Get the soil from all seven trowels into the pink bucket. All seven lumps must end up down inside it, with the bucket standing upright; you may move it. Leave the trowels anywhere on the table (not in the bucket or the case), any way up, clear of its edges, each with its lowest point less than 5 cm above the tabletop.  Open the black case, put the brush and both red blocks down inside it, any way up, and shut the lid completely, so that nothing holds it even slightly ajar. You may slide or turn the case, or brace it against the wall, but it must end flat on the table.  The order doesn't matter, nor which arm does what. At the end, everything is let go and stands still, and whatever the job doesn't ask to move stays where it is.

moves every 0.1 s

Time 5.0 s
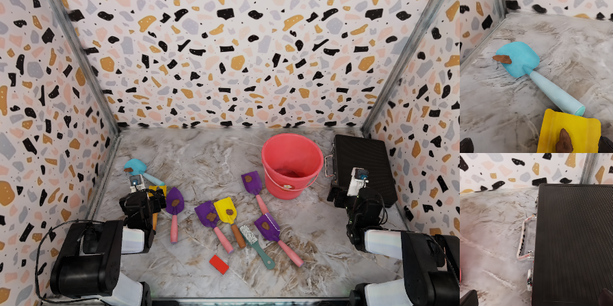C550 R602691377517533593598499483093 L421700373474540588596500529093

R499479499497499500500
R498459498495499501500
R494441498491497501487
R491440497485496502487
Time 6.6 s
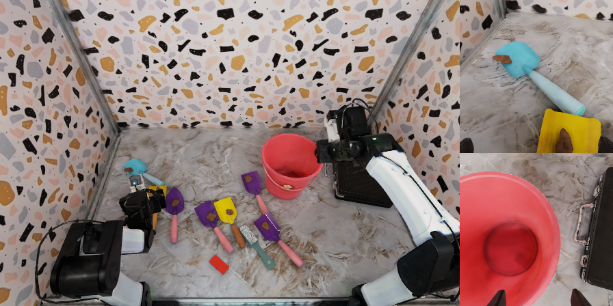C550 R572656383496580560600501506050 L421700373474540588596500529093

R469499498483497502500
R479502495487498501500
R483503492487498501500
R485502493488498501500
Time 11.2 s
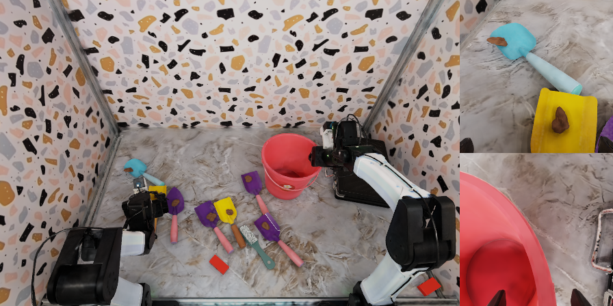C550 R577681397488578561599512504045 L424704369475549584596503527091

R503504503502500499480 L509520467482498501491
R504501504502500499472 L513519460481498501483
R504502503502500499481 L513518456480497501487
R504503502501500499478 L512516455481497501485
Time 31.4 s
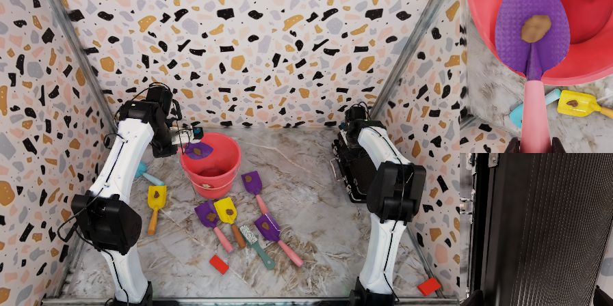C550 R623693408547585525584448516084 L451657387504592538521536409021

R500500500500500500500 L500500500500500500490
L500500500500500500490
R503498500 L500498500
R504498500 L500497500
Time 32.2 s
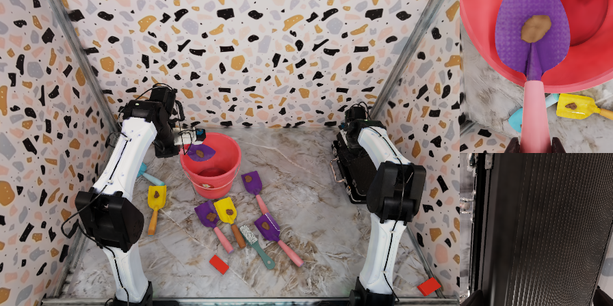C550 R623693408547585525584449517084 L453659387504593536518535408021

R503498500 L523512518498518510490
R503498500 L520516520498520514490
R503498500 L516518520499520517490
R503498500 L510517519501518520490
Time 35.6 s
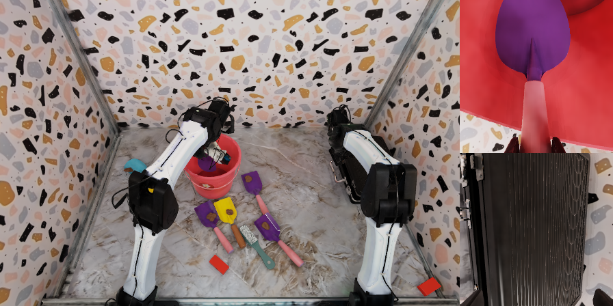C550 R618689406564572527574433501084 L467671401464583543455525414020

R497507499 L494498501502498503490
R497506500 L495498501501499503490
R497506500 L495498501501499503490
R497506500 L495498501501499503490
R497506500 L495498501502498503490
R497506500 L495498501501498503490
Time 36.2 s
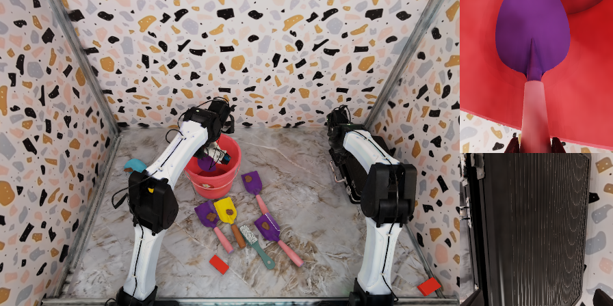C550 R618689406564572527574433501084 L467670401463582544455525414020

R497506500 L495498501
R497505500 L496499501
R498504501 L496499501
R499502501 L496498501
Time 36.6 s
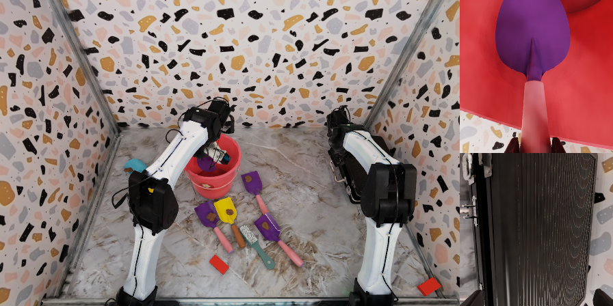C550 R617690406563573527575434502084 L467670401463582543455525414020

L496498501
L496498501
L497492499505497495490
L497486497508496488490
R499505501501499492500 L495479489510494482490
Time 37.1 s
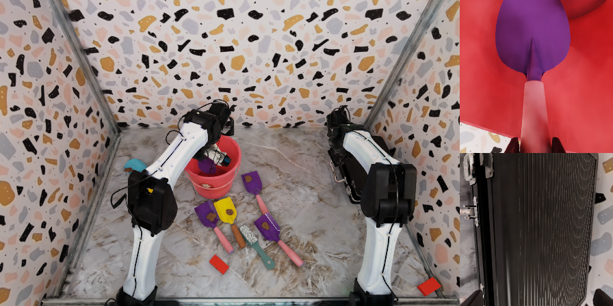C550 R617690406563573527576435502084 L467673399465584542456525414020

R498509501502498484500 L494464484513492476490
R498511500503497477500 L489454480515490473490
R498505504505496473500 L488454478514489471490
R506497507507497475500 L488461475512489471490
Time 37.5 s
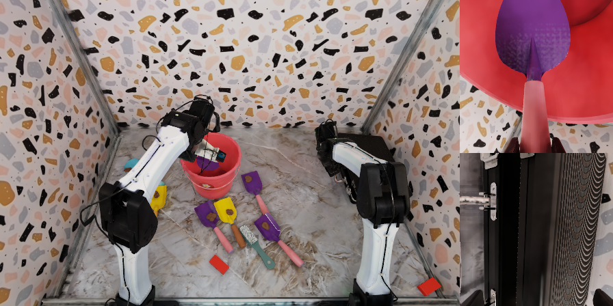C550 R614699404572563529564423507084 L463663392481586548471542414020

R513492510508498477500 L490467475510490470490
R522491509507500483500 L490472472508490470490
R527492508506501488500 L490472470508490469490
R528485506504501492500 L490473467508491469490
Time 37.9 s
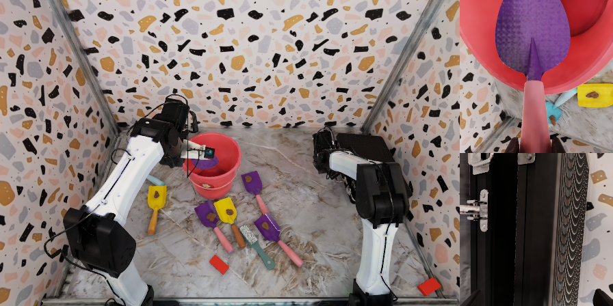C550 R617701406578552534553416505084 L457657381498586551492550414020

R529478504503502494500 L490475465507492469490
R522478502502501495500 L496480476506494476490
R515466502503500496500 L496486476505495478490
R512458501503498497500 L495492473504496477490
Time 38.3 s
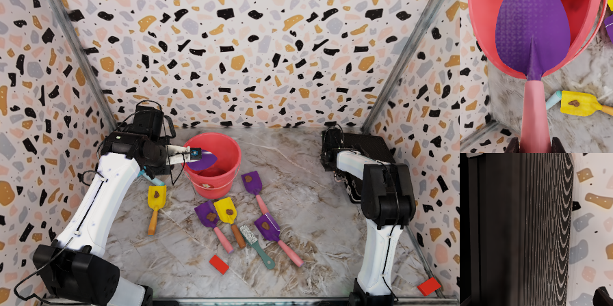C550 R623697406579550535552415504084 L453653371512584553509552415020

R511459500502499498500 L493496475503496480490
R516449499504498498500 L493494473504496481490
R521443499505498498500 L495496471504497481490
R522445499505498498500 L495500474503497483490
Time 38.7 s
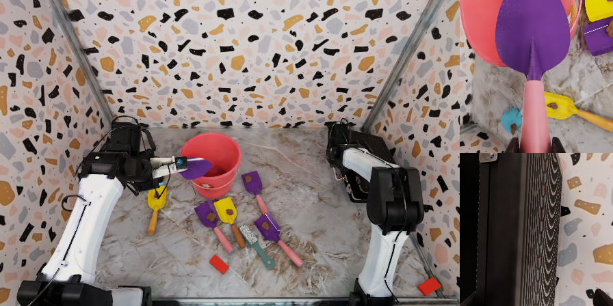C550 R623689406575552540555416506084 L448655361522582553522549416020

R527443499506499498500 L494503473503497483490
R532442498506499497500 L495507472502498483490
R533447498505500497500 L496509475502499485490
R539444497506500496500 L497511475502499486490
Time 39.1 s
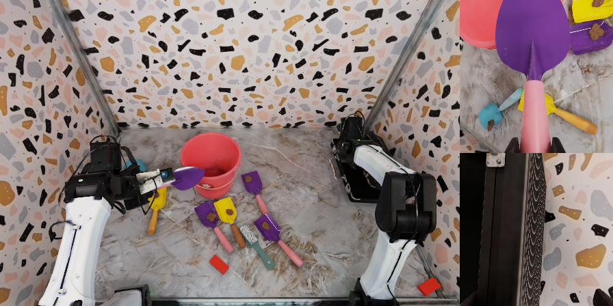C550 R627679406571554545558419507084 L443660352529580553533544416020

R545442497507500496500 L498515474502500486490
R543448497506500496500 L498515478502500488490
R548448497507500496500 L498517480502501488490
R551450497507500496500 L498521481502501488490
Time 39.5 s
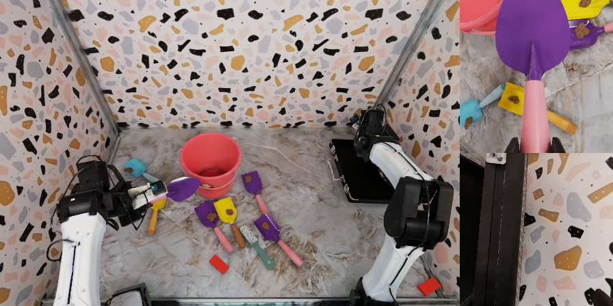C550 R634671406568554550559420506084 L440666345534578553540539417020

R546456497506500496500 L499519483501501490490
R545456498507499496500 L499521485502501491490
R544457499507497496500 L499523487503500491490
R542459500507497497500 L497525487502499491490
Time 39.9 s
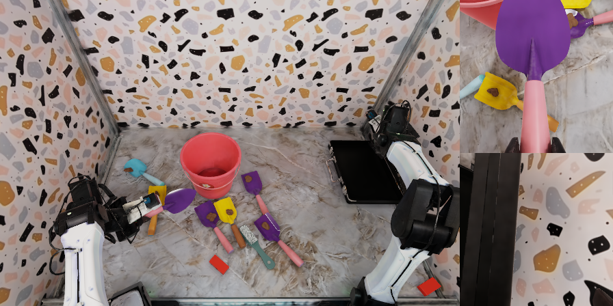C550 R646665405565554553561421506084 L436678338539577551548530417020

R533463500507499496500 L497527490502499492490
R521468501506500495500 L495528494504499493490
R512475502504500495500 L494532494503498493490
R500477502504500495500 L494535496503498494490
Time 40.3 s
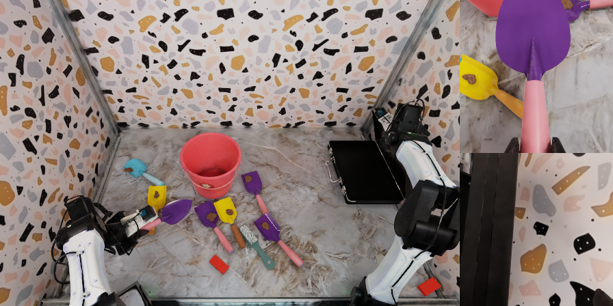C550 R650662405565554554561421505084 L434688335541577550553525419020

R491477502505500495500 L494535498503498494490
R482478502505501495500 L494536498503497495490
R485479501505501496500 L496522501504498496490
R479483501504502497500 L498522501504499496490
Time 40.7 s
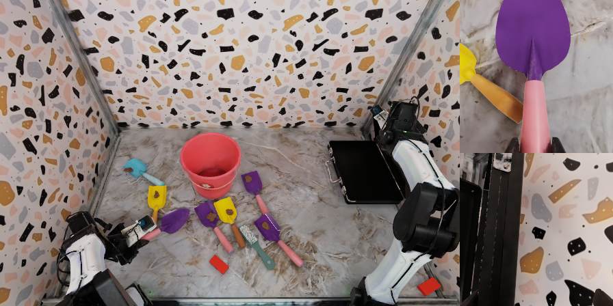C550 R645658405565551556559419505084 L431702332542577549557520420020

R475488500503503498500 L500526500504499495490
R475491499501503498500 L502529497502498494490
R469488498501503499500 L507526494500499493490
R468484495501503499500 L510520494499499493490
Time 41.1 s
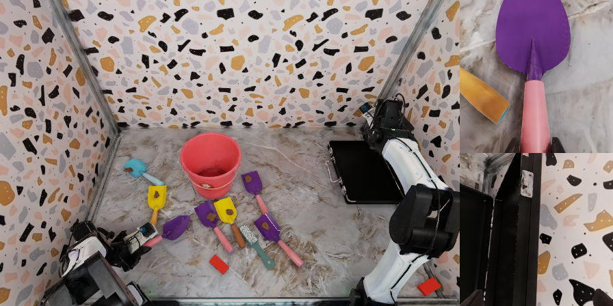C550 R636657406565550557559419505084 L431711330544576547559515421020

R471481495501504498500 L511517494499499492490
R485483486504506503500 L509513495500499493490
R501487476508509507500 L506509499502499495490
R511494463509512511500 L504507498501500497490
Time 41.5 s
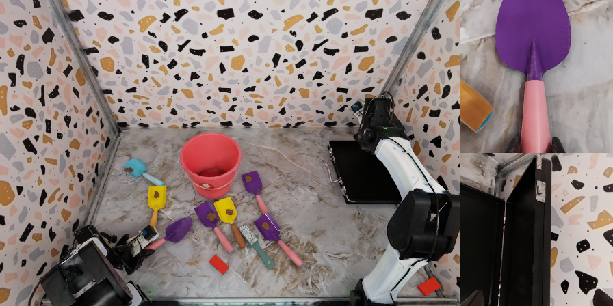C550 R628654402564552557562421501084 L433716329548574547560511421020

R515503456508513513500 L504506497
R512506469506510511500 L503505495
R509510471505508511500 L503505494498499500520
R508513469505508512500 L503505494498499500520
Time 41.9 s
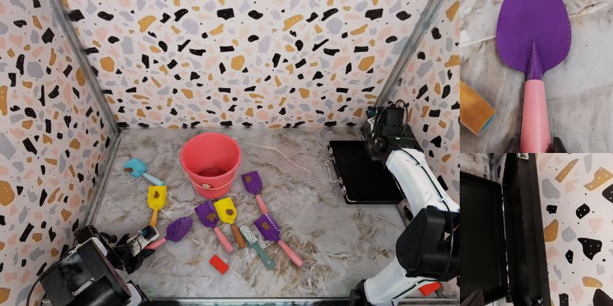C550 R631656390564555553569429490084 L433716330549574547560511421030

R507513470504507511500 L503505494498499500517
R509510467505509511500 L503503495
R508509467507509512500 L504502496
R507511470505508511500 L504501497
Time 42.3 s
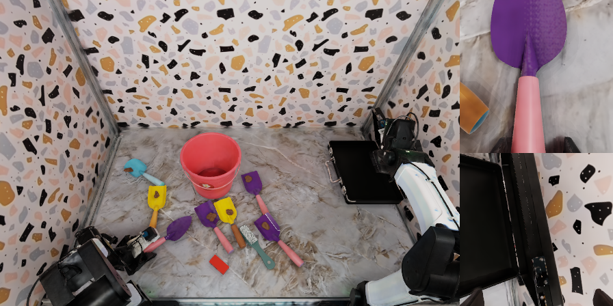C550 R633659379563559550575437481084 L433717329548574547560511421039

R508512468505509512492 L506492490497500496500
R507513467505509512492 L509483483495501493500
R506515470504508511495 L510481481494501493500
R506516467504509511493 L503475488494498494500
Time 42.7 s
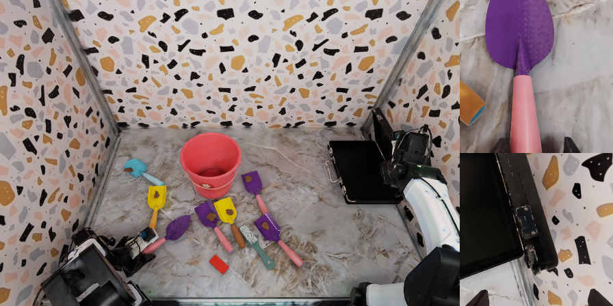C550 R636662368561563548579446471075 L434714326550574545561507421039

R506516467505509512493 L499473493493494496500
R506516470504508511500 L496475497493493497500
R506516469504509511493 L493478503492487498508
R505517469505510511493 L491482508490482498508
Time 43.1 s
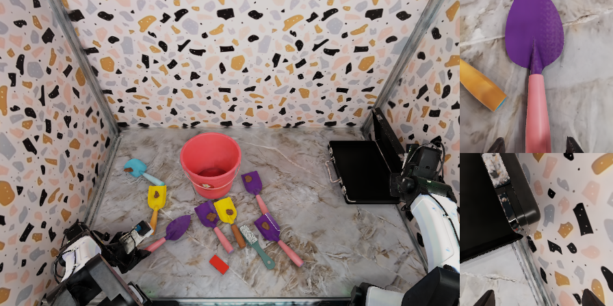C550 R638666357559567545580456460065 L431707327545577545566505425045

R504518472504509510500 L491486509490482498500
R504519470504509511495 L494488512490482498506
R504519469504510511500 L495491513489480498506
R503518473503508510500 L496493513491483499500
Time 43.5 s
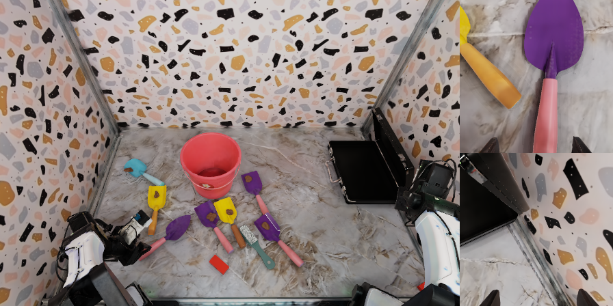C550 R640671347557570542579465451059 L430705330540581543574499433052

R502520471503509510500 L494493514491481499500
R502522470503509511500 L494493515491479499500
R502520473503508510500 L495494514492481500500
R501521472503509510500 L494494515493480500500
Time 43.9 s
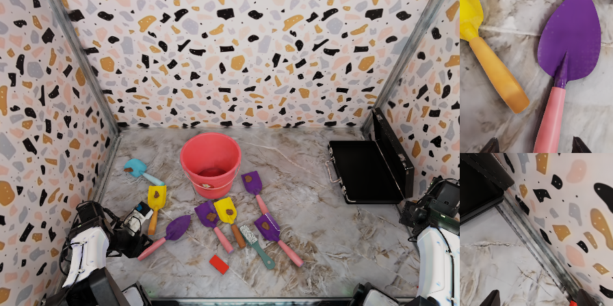C550 R641677335556574538575474439059 L430704333533586539584492447052

R501522472503509510500 L494494515493478500500
R501521475503508509500 L494493514494481500500
R501521473503508509500 L493493515494480500500
R500522472503509509500 L493493516494478501500
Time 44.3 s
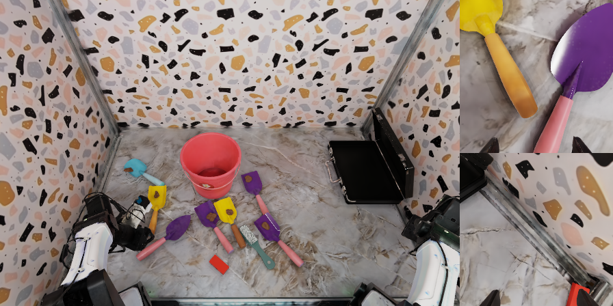C550 R642683325554577534569482430059 L430704336527589537592488461052

R500520476503508508500 L494494514495481501500
R500521475503508508500 L494494515496479501500
R501523473503508508500 L493494516496477501500
R501520476502507507500 L494494515497481501500
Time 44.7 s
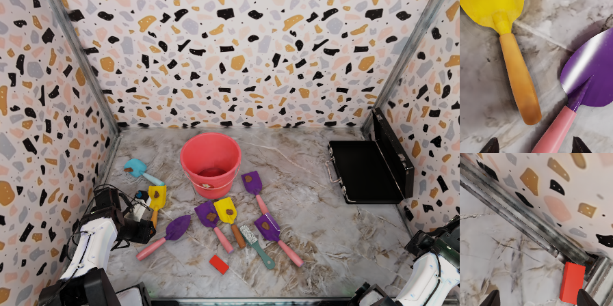C550 R643690314553580529560489421059 L430703339520592535597487478052

R501520476503507506500 L493493516498479501500
R501519477503506506500 L493493516498479501500
R502519477503506505500 L494493515499480501500
R502516482502504504500 L495493514500484501500
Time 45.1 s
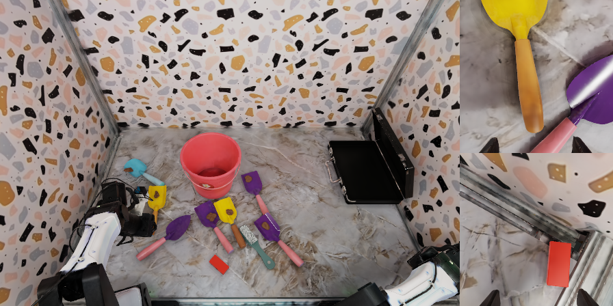C550 R643696305551583524550495414059 L430703341514593533599487494052

R501512487501503503500 L496493513501488502500
R501510490501502503500 L497493512501491502500
R502508491501502502500 L497493512502493502500
R501507492501502502500 L497493511502494501500
